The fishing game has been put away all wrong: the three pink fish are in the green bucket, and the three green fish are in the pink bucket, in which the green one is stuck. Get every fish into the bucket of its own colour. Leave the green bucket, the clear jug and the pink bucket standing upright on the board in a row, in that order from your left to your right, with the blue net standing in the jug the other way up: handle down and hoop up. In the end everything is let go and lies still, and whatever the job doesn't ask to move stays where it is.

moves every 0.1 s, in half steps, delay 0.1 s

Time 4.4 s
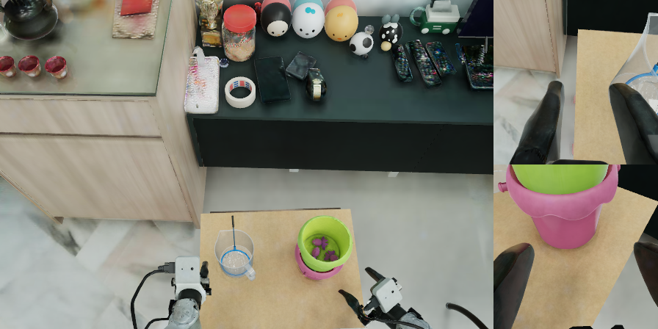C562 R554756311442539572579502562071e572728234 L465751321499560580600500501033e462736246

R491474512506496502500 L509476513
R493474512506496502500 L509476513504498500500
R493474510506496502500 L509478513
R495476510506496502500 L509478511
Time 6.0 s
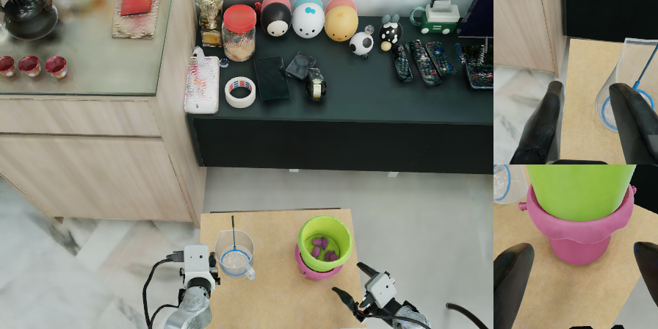C562 R550753312437538568574503567071e573728236 L469747324496562578600501504033e466735252

R497478510506500502500 L508482508e494496508
R498478508506498502500 L508482508e492496508
R498478508506498502500 L512480509
R499478510508500500500 L512482509
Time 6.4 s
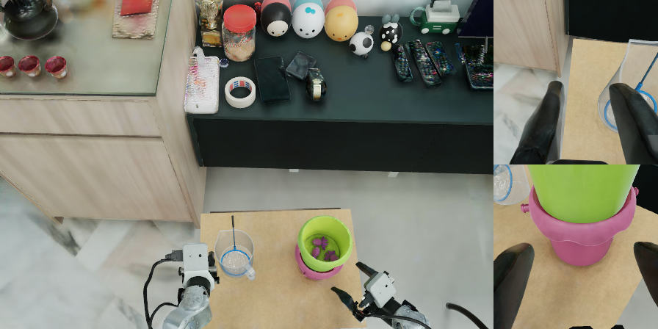C562 R549753312437537568574503567071e573728237 L469747324496562578600501505033e465734253

R499480510506500500500 L508482508
R502480508506500500500 L508484508
R502482508 L506482508
R504480508506500500500 L506482508
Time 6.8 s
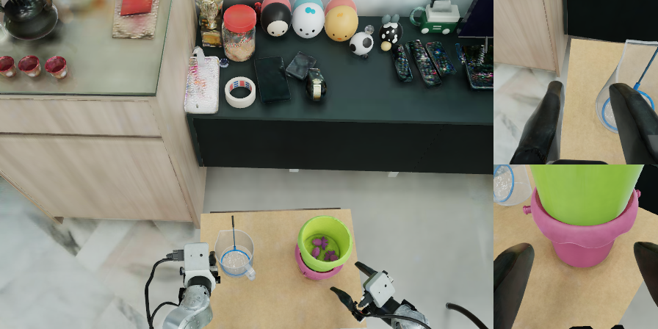C562 R549752312436537567573503568071e573728237 L469747324496562578600501505033e465734253

R504482508506500500500 L506482508
R504482508506500500500 L506484506
R504482508506500502500 L506484506
R504482508506502502500 L506482508
R504482508506502500500 L506482508
R503480510506502500500 L506484506
R504482508506500502500 L506484506
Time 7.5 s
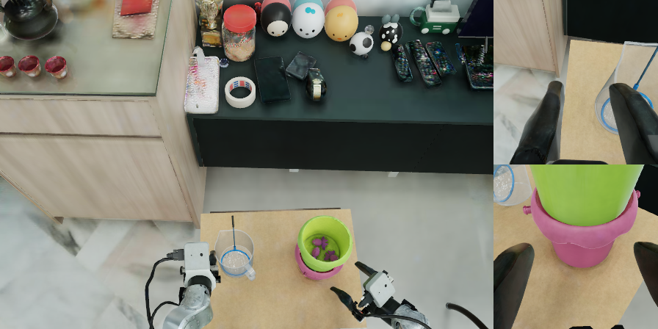C562 R549752312436537567573503568071e573728237 L469746325496562578600501505033e465734253

R504482508506500502500 L506484506
R504482508506502502500 L506484506
R504480508506502500500 L506484506
R504480508506500500500 L506484506
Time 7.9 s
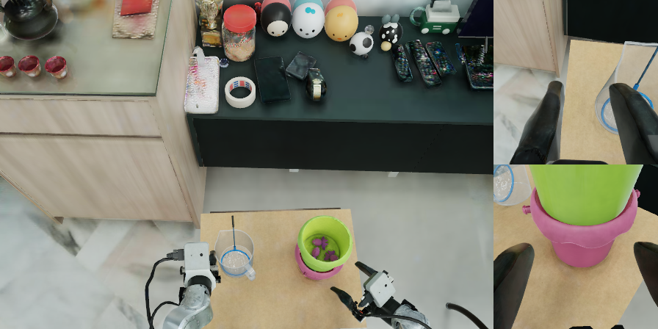C562 R549752312436537567573503568071e573728237 L469746325496562578600501505033e465734253

R504482508 L506484506
R504484508 L506484506
R504484508506502502500 L506486504
R504482508506502502500 L504490504
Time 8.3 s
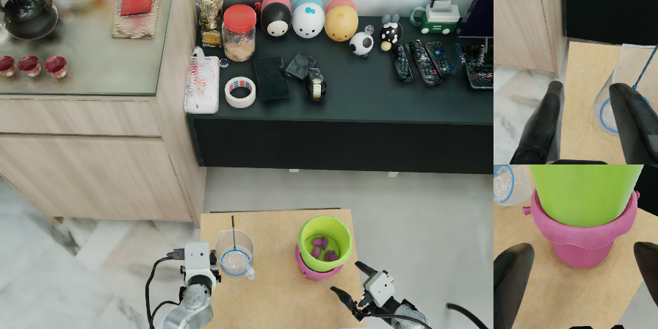C562 R549752312436537567573503568071e573728237 L469745325496561579600500504033e465734254

R504482508506502502500 L502494502
R504482508506502500500 L502496502
R504482508506500500500 L502496502
R504482506 L502496502
R504484506 L500496502
R506484508 L500496502
R506484508 L512496507
R506484508 L521498513
R504482508506502500500 L527502516
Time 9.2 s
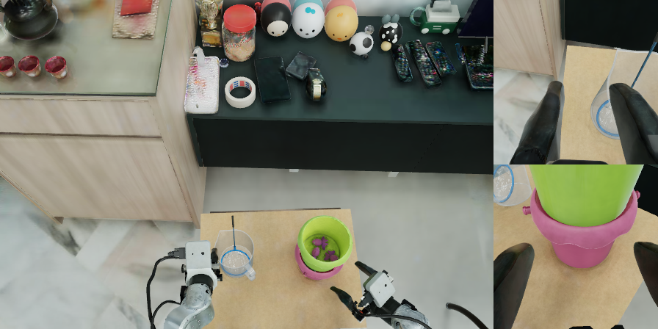C562 R549752312436537567573503568071e573728237 L473744327498560580600499503033e467734255

R504482508506502500500 L517504513
R504482508 L515510515
R504484506 L515516517
R504484506 L511514515
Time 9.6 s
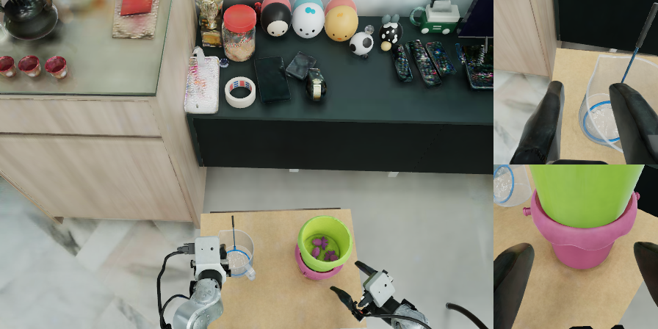C562 R549752312436537568573503568071e573728237 L475746329497561580600499504033e468734256

R504484506 L505516512
R504484506 L501518514
R504484506 L499524514
R506486506 L497526514
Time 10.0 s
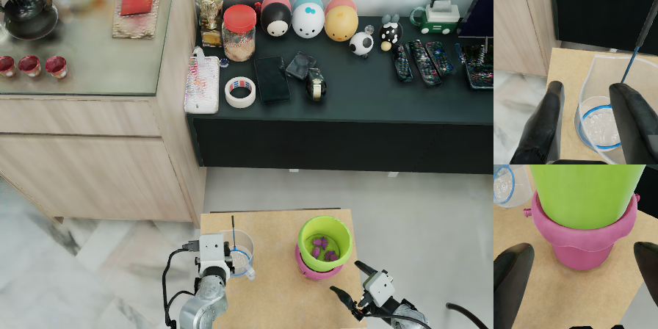C562 R548752312436536568573502568071e573728237 L477749331497560580600499504033e468733256

R506486506 L495526512
R506488506 L495526512
R506488506 L494518508
R506488506 L496516508
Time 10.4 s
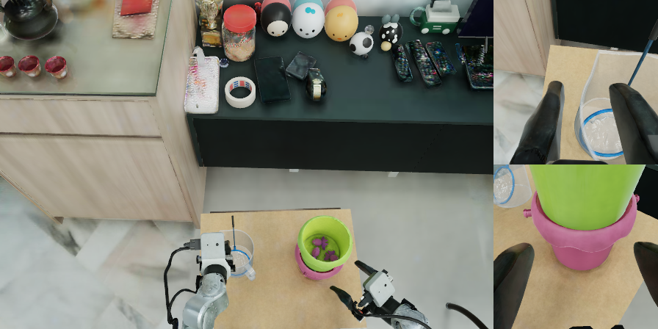C562 R548752312436536568573502568071e573728237 L477753333498561580600499503033e467733256

R506488506 L496516508
R506488506 L493518510
R504490504 L494510508
R502492504 L494504504
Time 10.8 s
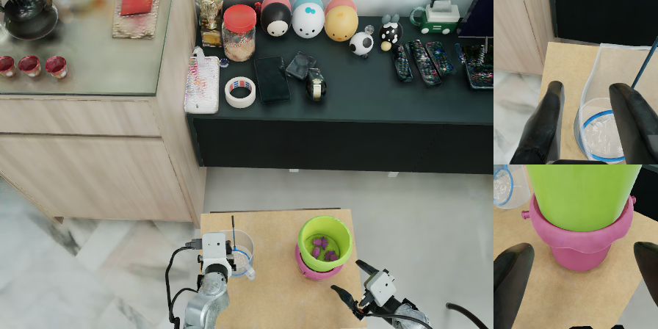C562 R549751313437536569574502567071e573728237 L477756334498561579600499504033e467733256

R500494502 L496498504502498502468
R500494502 L496496504502498502468
R500496502 L496498502500498502483
R500496502 L494500500500500502492
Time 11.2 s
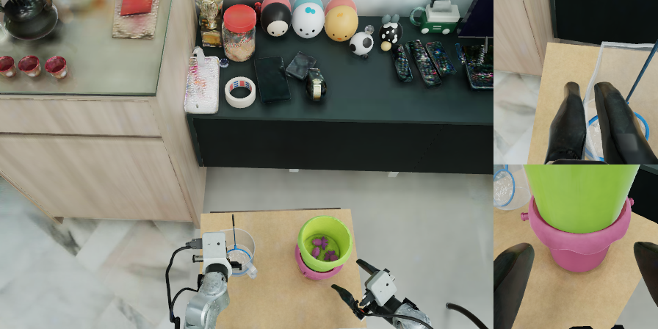C562 R549751313437535569574502567071e573728237 L477756334498560580600499504010e467733256

L494500500500500502492
L494500502500500502492
L502488502
L508476504
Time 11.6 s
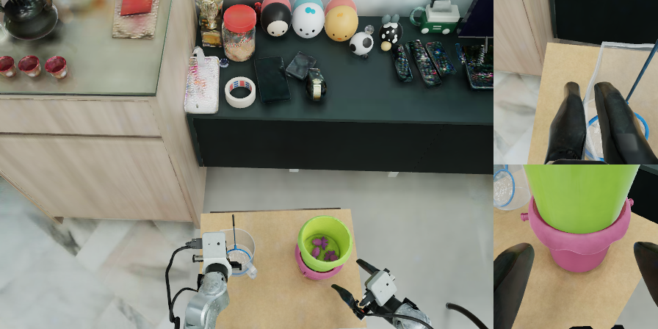C562 R549750313436535569574502567071e573728237 L477756334498561579600499503010e467733256

L512466507
L515456511
L511464511
L506476508
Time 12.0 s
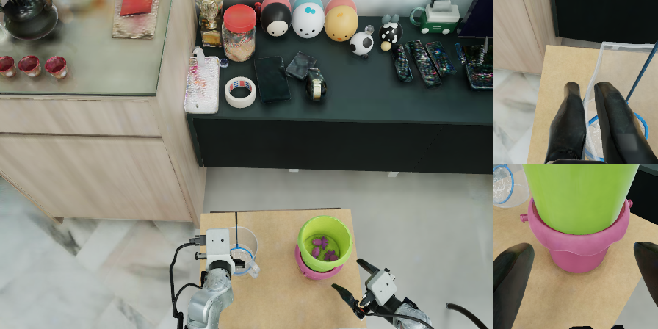C562 R549750313437535569574501567071e573728237 L479752334497562578600501503010e469732258

L502486506
L502484508
L504484508
L502484508
L504484508
L504484508
L502484508
L502484506
L502484506
L502484508
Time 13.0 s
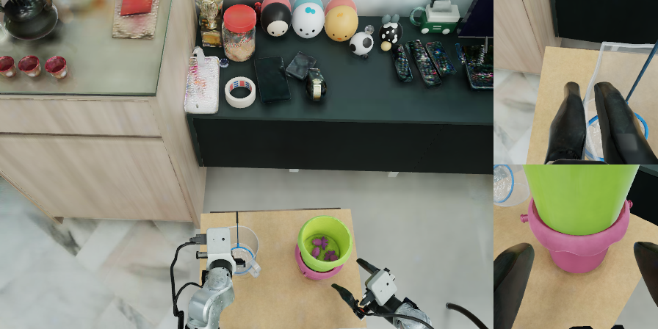C562 R549750313436535569574501567071e573728237 L479752334496562578600501504010e470732259

L502486508
L502486508
L502486508
L502486508
L502486506
L502486508
L502488506
L502488506
L502488506
L502488506
L502490506
L502490504
L502490504
L514490509504506500492
L525492513504514500492
L535494516504520498492
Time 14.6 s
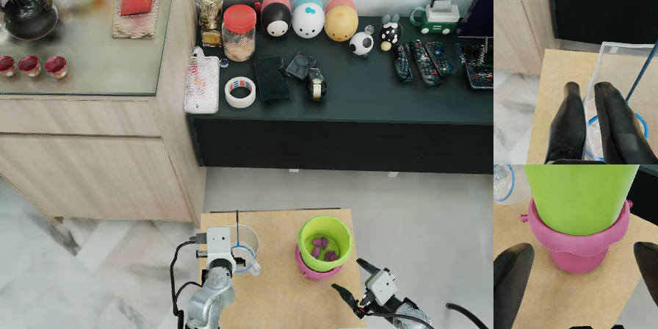C562 R549750313436535569574501567071e573728237 L480751335498562579600501501010e469732260

L531496514502516498492
L529496514502516498492
L531494514504518498492
L535496514504520498492
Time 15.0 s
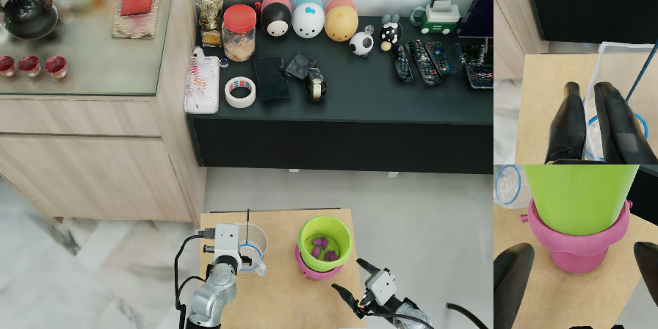C562 R549750313436535569574501567071e573728237 L486752337507562578600501490010e468730262

L531494514504518498492
L529494516502518500492
L529494516502518500492
L533494516504518498492
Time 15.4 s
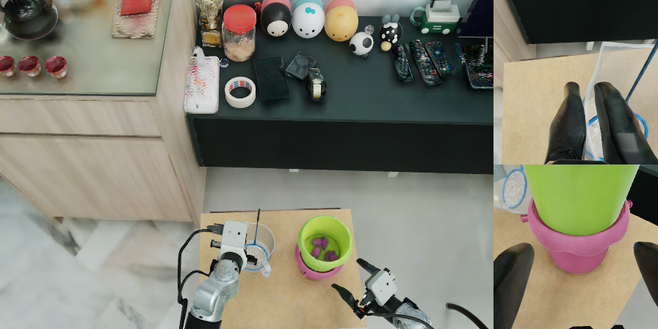C562 R549750313436535569574501567071e573728237 L491752338516562576598501479010e467729264

L527494514504516498492
L527494516504516498492
L527494518504516500492
L529494518504518500492
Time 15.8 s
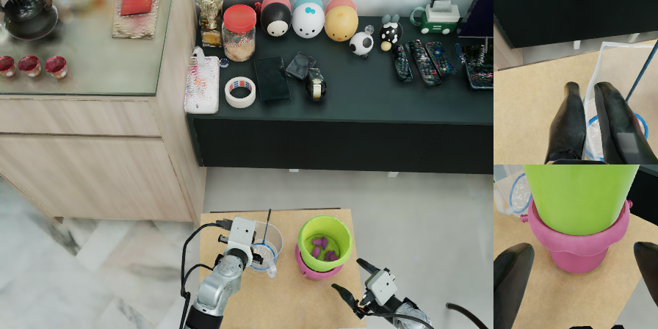C562 R549750313436535569574501567071e573728237 L498753340527562574594499467010e467727267

L523494515504516500492
L517502513504510500492
L513508513504508500492
L507510512506504500492
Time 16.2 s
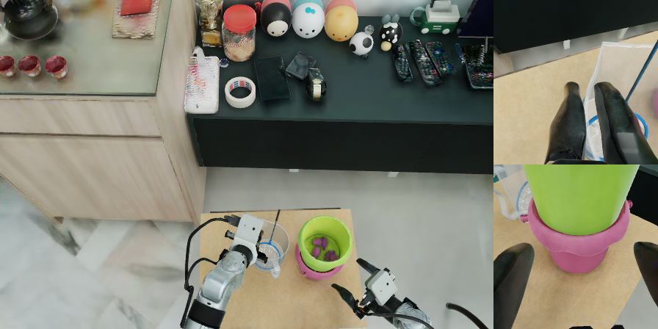C562 R549750313436535569574501567071e573728237 L500755340531563571592499461010e467725268

L503508510506502498492
L500504508
L496504504
L496504502500500502522
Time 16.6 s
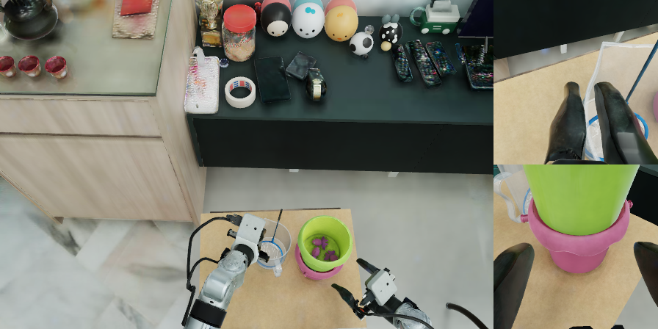C562 R549750313436535569574501567071e573728237 L502756342533560573591499459012e468725269

L494504500500500504522
L496502500500498502516
L494500502
L494500502
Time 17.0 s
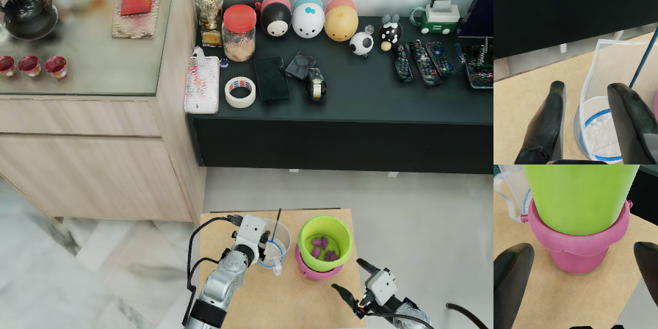C562 R549750313436535569574501567071e573728237 L502756342533560572591499459030e467725268

L494500502
L494500504
L488472491
L483444479
L503420474500504500512
L527412477498510500512
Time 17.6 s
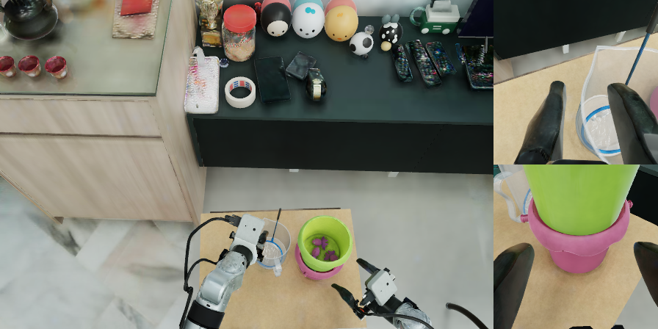C562 R549750313436535569574501567071e573728237 L502746339533560573591500458038e469724270

L557414485496516502507
L577418490494518502500
L585426493494520502500
L585434493492520504500
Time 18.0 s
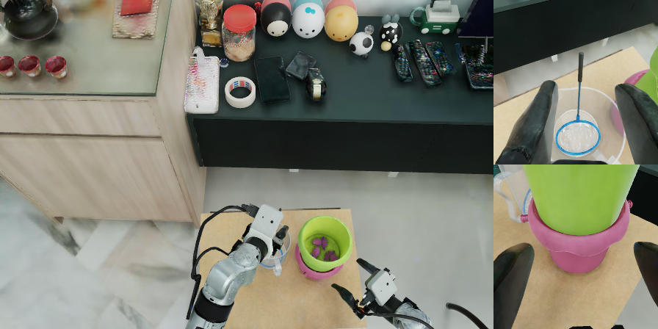C562 R549750313436535569574501567071e573728237 L515731338542560569585501448042e473718275

L546466497492510504500
L514496499492502502500
L494510500
L498504500
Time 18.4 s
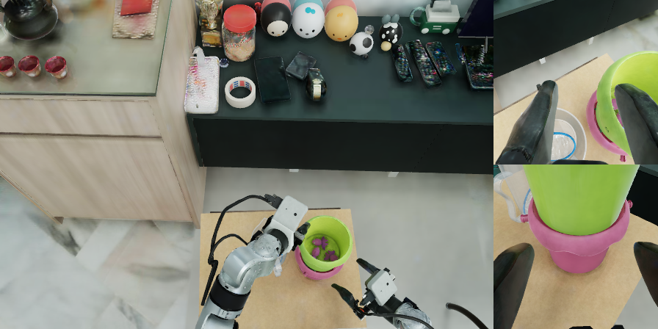C562 R549750313436535569574501567071e573728237 L521726337544562565583500444042e479712278

hold
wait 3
R496502504 L508506496
R491504510 L520510493
R489508513 L525514491
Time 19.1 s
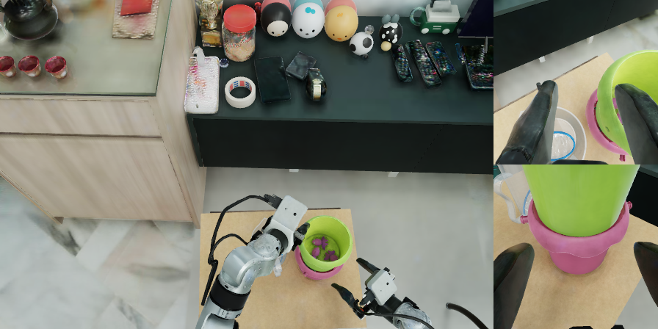C562 R549749314436534569574501568071e573728238 L523727337544563564583499444042e480713278

R491512510 L520512495
R489514511 L514516501
R485514515 L514522505
R487512511 L510518505
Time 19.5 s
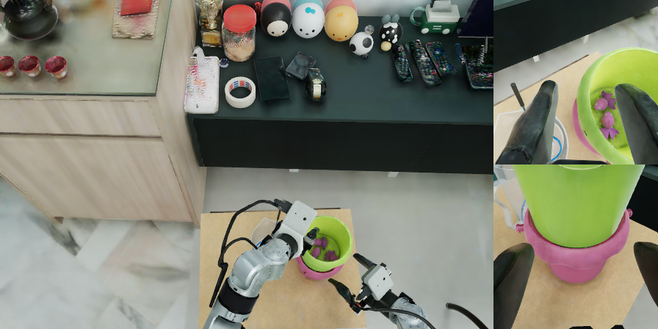C562 R547750317436534569574501568071e572729240 L527730336545563564583499444042e482714277

R490512507 L508518508
R490510507 L508520508
R489510509 L507526510
R487510509 L505526512
